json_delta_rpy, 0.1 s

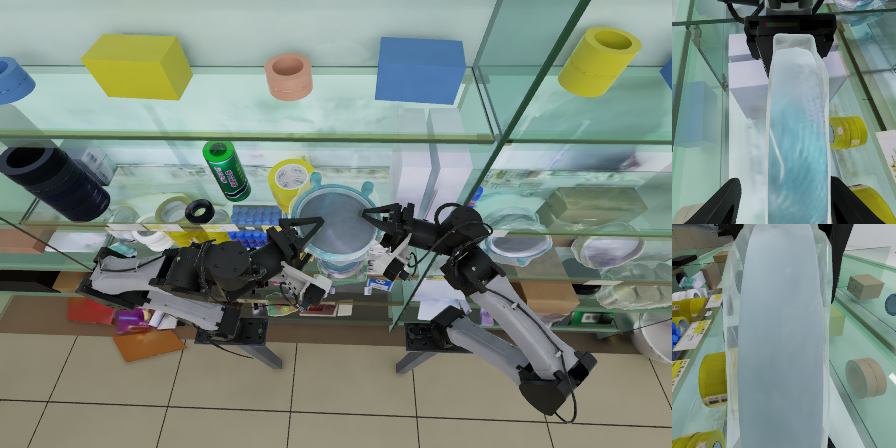R 142 -60 432, 20 97 13, 5 -14 99, 24. L 93 31 455, 64 -76 -14, -4 15 -99, 61. Camera -198 -26 971, 52 3 -86, 4 -100 -2

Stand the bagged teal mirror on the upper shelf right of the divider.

{"right": {"grip": 0.00}, "left": {"position": {"x": 0.1, "y": 2.7, "z": 0.8}, "rotation": {"roll": -0.1, "pitch": -0.1, "yaw": 0.4}, "grip": 0.68}}
